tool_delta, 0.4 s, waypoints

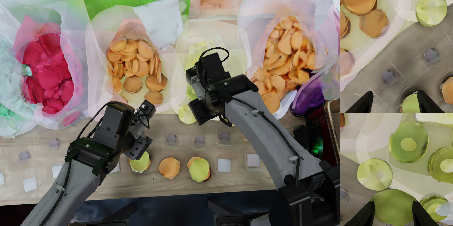R 97 694 203, -9 99 15, 88 1 48, 53. L -98 684 127, 24 91 34, 80 2 -60, 65. Camera 761, -1 96 27, 100 1 0

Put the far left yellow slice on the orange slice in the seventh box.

R461457481501503491493 L531458510500500496501
